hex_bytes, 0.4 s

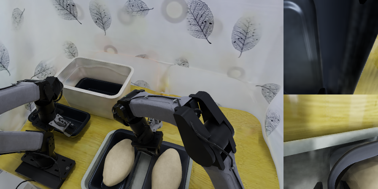R 48 641 340, 36 92 -13, 87 -38 -31, 23. L -374 650 452, -20 98 6, -34 -1 -94, 17. Camera 692, 0 70 71, 100 0 0

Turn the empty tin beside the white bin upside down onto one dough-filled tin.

8008655B38FC8DB78EA3799289C50B79B98D7FCFFF
